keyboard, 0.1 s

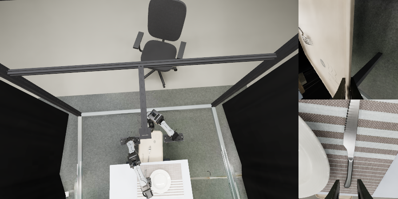R -31 1703 -239, 0 100 8, -99 1 -15, 29. L 28 1868 245, 5 72 -69, -2 70 72, 8. Camera 1758, 0 95 32, 100 0 0

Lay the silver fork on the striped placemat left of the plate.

R> f1 w9 q4 z3 L> x7
